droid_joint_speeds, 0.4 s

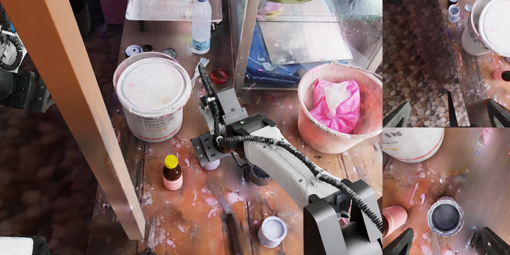R joints 39 112 87 -38 0 0, 372 -13 111, 36 28 -89, 63 -78 0, 87. L joints 13 76 99 -83 7 11, 276 352 328, 50 -1 -86, 0 -100 2, 94. Camera -65 -57 865, 53 13 -84, 23 -97 0

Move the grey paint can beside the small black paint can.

[0.02, 0.22, -0.15, 0.37, 0.01, 0.01, 0.17, 0.00, 0.00, 0.00, 0.00, 0.00, 0.00, 0.00]
